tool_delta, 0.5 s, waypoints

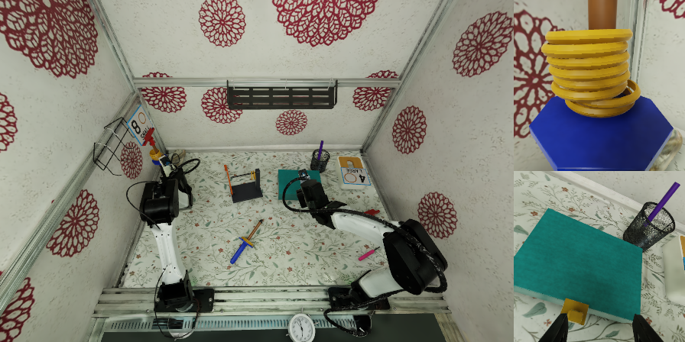R 216 741 516, 5 55 84, 93 -34 16, 51. L -434 749 649, -69 -3 72, 72 2 69, 19. Camera 885, 0 77 64, 100 0 0

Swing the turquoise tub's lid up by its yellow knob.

R474480501509471529501 L507491504505504497481
